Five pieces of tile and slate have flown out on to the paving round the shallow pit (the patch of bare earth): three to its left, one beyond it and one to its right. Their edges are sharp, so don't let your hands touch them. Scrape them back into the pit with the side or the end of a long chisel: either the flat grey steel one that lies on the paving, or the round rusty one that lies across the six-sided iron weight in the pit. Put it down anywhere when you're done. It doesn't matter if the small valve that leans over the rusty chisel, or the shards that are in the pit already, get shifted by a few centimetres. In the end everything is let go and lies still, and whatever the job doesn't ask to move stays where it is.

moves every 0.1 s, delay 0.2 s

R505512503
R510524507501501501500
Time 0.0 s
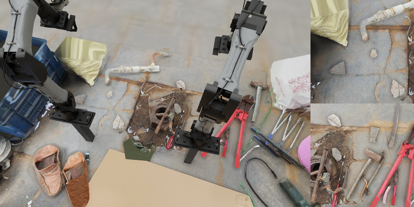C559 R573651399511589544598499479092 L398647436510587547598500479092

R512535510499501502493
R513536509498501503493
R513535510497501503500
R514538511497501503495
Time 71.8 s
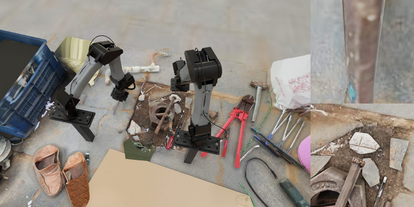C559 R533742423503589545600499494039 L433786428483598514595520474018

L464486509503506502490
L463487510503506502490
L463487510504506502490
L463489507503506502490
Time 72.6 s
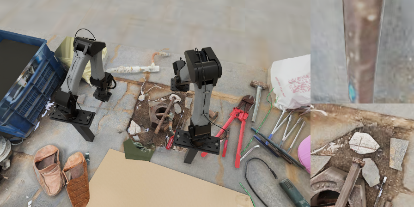C559 R533742423503589545600499494039 L404785428481597518593523471018

L464500493498508499490
L462501491497508499490
L463502490497509499490
L465501491497509499490
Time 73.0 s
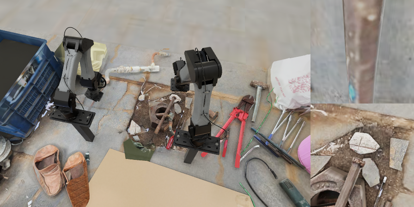C559 R533742423503589545600499494039 L391784429481596520592525470018

L466501494498510499490
L467501496499510499490
L467500502501510499490
L469500507502509499490
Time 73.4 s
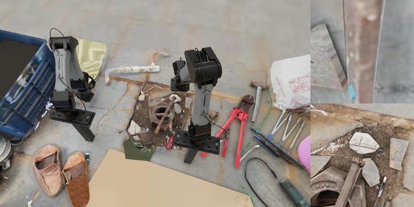C559 R533742423503589545600499494039 L376784428479595521590527467018

L469498509502509499490
L468497510503509499490
L467494511504509499490
L466491512504509499490
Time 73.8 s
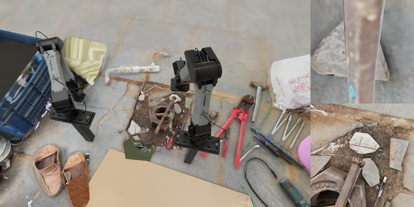C559 R533742423503589545600499494039 L363784428477595522589529465018

L465489515505509499490
L464486519506509500490
L462485520507509501490
L460483521508509501490
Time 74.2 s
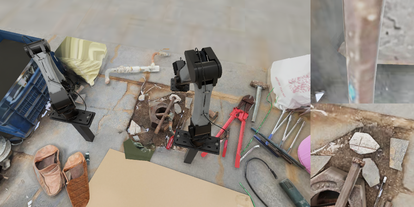C559 R533742423503589545600499494039 L350784427477595522588530462018

L472484521507508500490
L478490517506508499490
L483496514505508497490
L486497512506507497490
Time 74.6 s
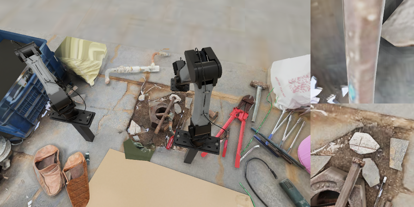C559 R533742423503589545600499494039 L340784427477594523586531459018

L491503512506505497490
L500509511505506496490
L504513512505505495490
L505512510506504495490
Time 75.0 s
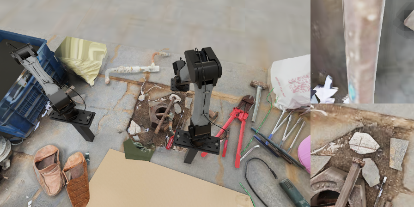C559 R533742423503589545600499494039 L335786427477594525584532456018

L503506511506503496490
L504503511506503496490
L505502510505503496490
L503502508504502498490
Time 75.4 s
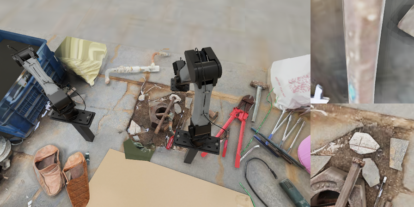C559 R533742423503589545600499494039 L335789427478594525584531455018

L501501505503501499490
L498499504501500501490
L498498504
L498498505
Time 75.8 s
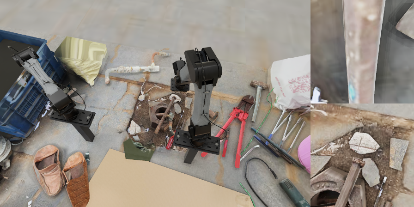C559 R533742423503589545600499494039 L335790427478594524583532455018

L500498506503500499490
L501498507503501498490
L501499507503501498490
L501498507503501498490
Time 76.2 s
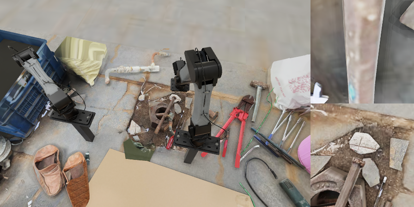C559 R533742423503589545600499494039 L334790426476594523583532455018

L501498507504501498490
L501498507504501498490
L501499507503501498490
L502499508503501498490
L502498508503501498490
L502499508503501498490
L502499507503501498490
L507505507501499500490
L513511507499496502490
L522515497496494501490
L530516489494494500490
L536511486496495496490
L546510482497498491490
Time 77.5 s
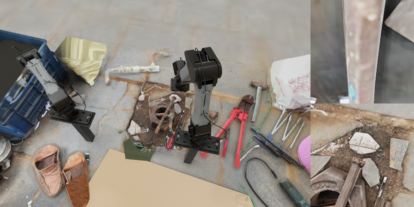C559 R533742423503589545600499494039 L338793425472594519584533458018

L553509477496497490490
L558509471494495490490
L559508472494492491490
L557507474495490492490
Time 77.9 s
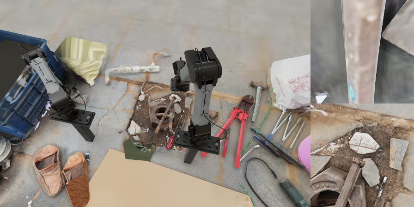C559 R533742423503589545600499494039 L347794421474595515587530462018

L555505476495489492490
L553504474495488492490
L552504473494486492490
L552503472495485492490
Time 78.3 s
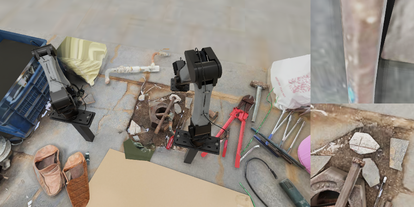C559 R533742423503589545600499494039 L362795417477597510591525468018

L552502473495485492490
L553502471495485490490
L553502471495485489490
L553502472494486490490
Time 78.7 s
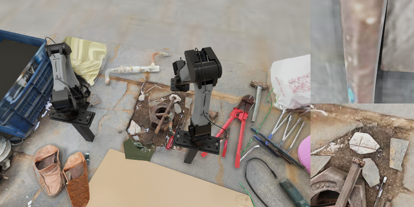C559 R533742423503589545600499494039 L376795413479598506595521477018

L553501472494488492490
L551500483497490493490
L549499493499492494490
L547497497500493494490
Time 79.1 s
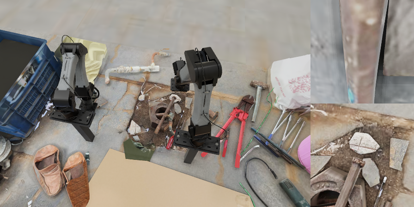C559 R533742423503589545600499494039 L392796409483599503597517484018

L548495503501494494490
L551494501501495494490
L554494499500495494490
L556494497500495494490
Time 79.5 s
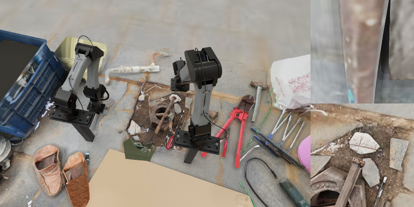C559 R533742423503589545600499494039 L402796407483599502597517485018

L555494496500494494490
L556493495499494494490
L556492495499495494490
L558492494499495494490
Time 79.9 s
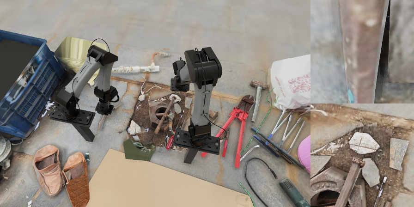C559 R533742423503589545600499494039 L417796405483598501597517485018

L559492494499496494490
L558491493498495494490
L555491492499496497490
L552491491499497500490
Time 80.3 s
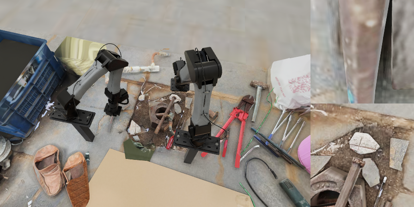C559 R533742423503589545600499494039 L431796402482598500597518485018

L548494490500498505490
L544497489501499509490
L544497488500499511490
L541498487500499512490
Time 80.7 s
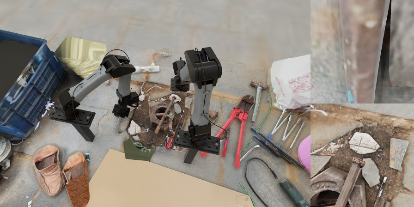C559 R533742423503589545600499494039 L443795400475597498595525483018

L536498489494499509490
L537499490489498504490
L534499491487498501490
L529499489486498500490
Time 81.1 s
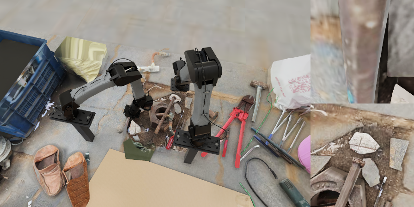C559 R533742423503589545600499494039 L458794399464593494592535481017

L520488490493498496490
L515478491499498491490
L501467494504497487490
L493456500507496485490
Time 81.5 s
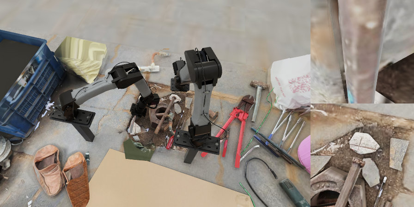C559 R533742423503589545600499494039 L462793399468594491593530481017

L487461509507496485490
L479472516506496487490
L469485520504497490490
L463490517502499493490
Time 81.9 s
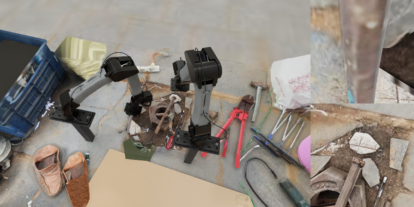C559 R533742423503589545600499494039 L457786400484599497598516486017

L478491511501501495490
L486494505499502496490
L494497502499502496490
L492500500498501496490
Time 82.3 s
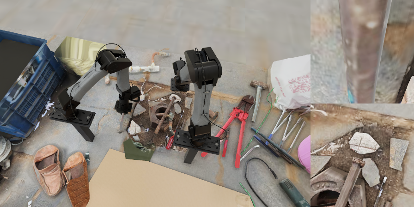C559 R533742423503589545600499494039 L444787403487599498599512490017

L492499497497501497490
L497503497496501497490
L501506497496501497490
L504509497496500496490
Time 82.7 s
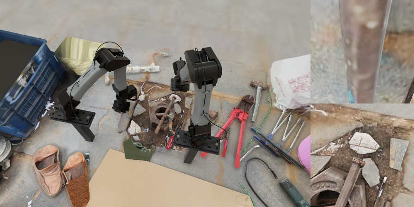C559 R533742423503589545600499494039 L442787405490600499599509489017

L504509497497500497490
L504506497497500497490
L501503499498500499490
L499501501500500501490
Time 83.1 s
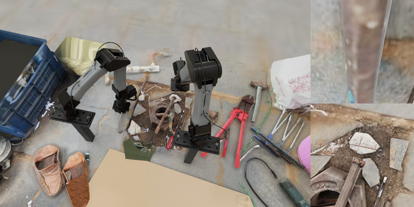C559 R533742423503589545600499494039 L443790405493600499599507489017

L497500503501500502490
L496500502
L496500500
L497500499
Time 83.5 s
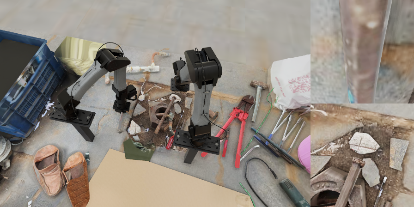C559 R533742423503589545600499494039 L443790406492600500599508489017

L498500499
L498501498
L498501498
L498501498
L498500498
L498500499
L498500499
L499500498
L499500498
L499500498
L499500498
L497509496496499505490
L495518494493498509490
L496520495495498507514
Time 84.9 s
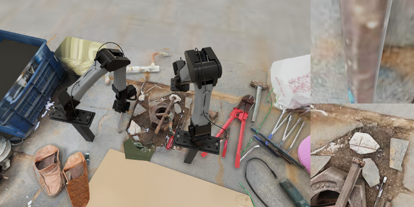C559 R533742423503589545600499494039 L442791407491600500599509489017

L498516496498498503511
L498507497499498501521
L498503496499499501512
L497499494498499501506
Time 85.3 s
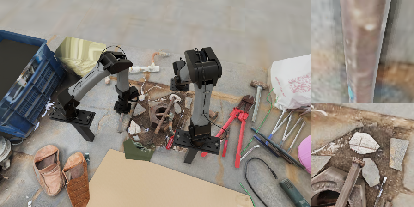C559 R533742423503589545600499494039 L442796407486599497598513489033

L497496494
L497481495
L498467495
L501447500501500498500
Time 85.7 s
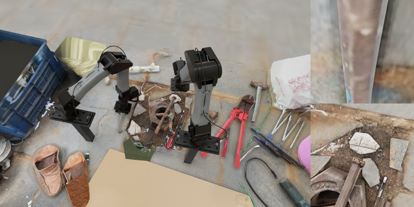C559 R533742423503589545600499494039 L442796407485599496598514489039

L505436506504502495500
L507438510507503493500
L505446511509503492500
L499446512512505490500
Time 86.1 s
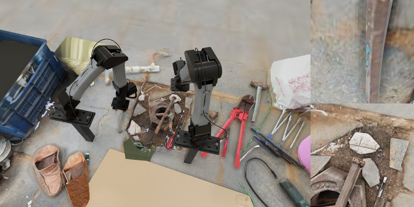C559 R533742423503589545600499494039 L441776407488599500599512488039

L495441515515506488500
L496442517516507488500
L497448515515507489500
L497468508509506494500
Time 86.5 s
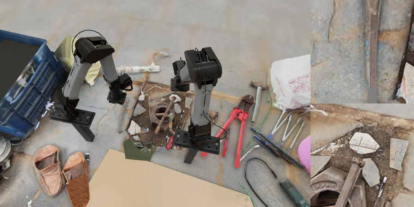C559 R533742423503589545600499494039 L440760411500599514599502485039

L497483503505505497500
L500496502502503499500
L502500501
L505502503500501499500
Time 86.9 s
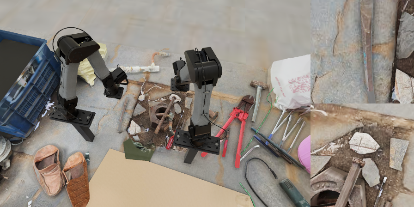C559 R533742423503589545600499494039 L439753413505597522598499480039

L504502502
L504502502
L502501501
L502501500
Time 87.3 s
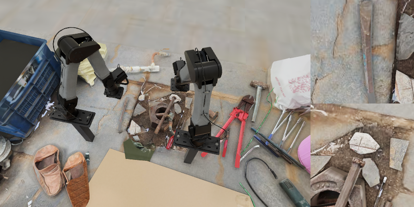C559 R533742423503589545600499494039 L440753414506597523598499480039

L502501500
L502501500
L502501500
L502501500
L502501500
L502501500
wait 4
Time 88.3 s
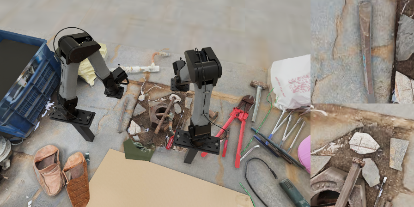C559 R533742423503589545600499494039 L440753414506597523598499480039

hold
hold
hold
hold
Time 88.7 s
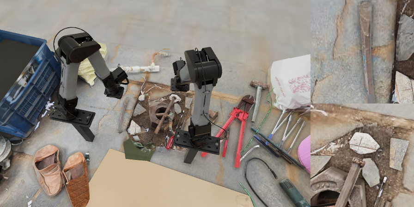C559 R533742423503589545600499494039 L440753414506597523598499480039

hold
hold
hold
hold
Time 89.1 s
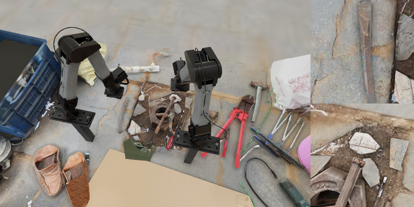C559 R533742423503589545600499494039 L440753414506597522598499480039

hold
hold
hold
hold
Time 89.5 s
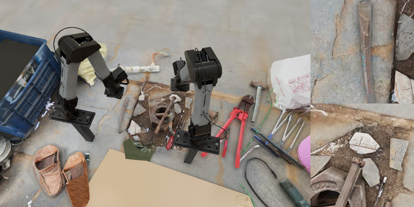C559 R533742423503589545600499494039 L440753414506597522598499480039

done
